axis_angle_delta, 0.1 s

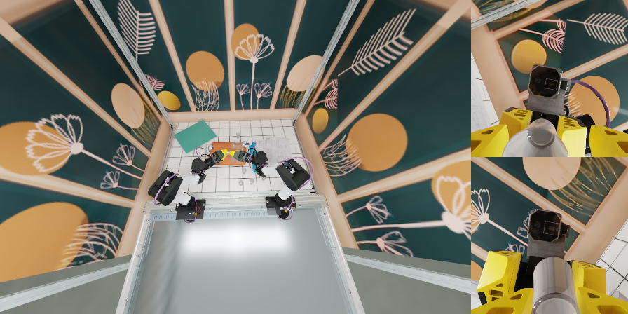R 267 13 235, 28 94 18, 57 -1 -82, 25. L 269 48 243, 47 -85 22, -42 1 91, 51. Camera -167 -11 946, 49 0 -87, -3 -100 -2

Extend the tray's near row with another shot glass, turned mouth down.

right position: 0.3 -1.2 -0.1; rotation: -0.85 -0.43 0.31 9.1; gripper: 1.1
left position: -0.2 2.6 -0.5; rotation: 0.99 0.05 0.16 9.4; gripper: 5.2
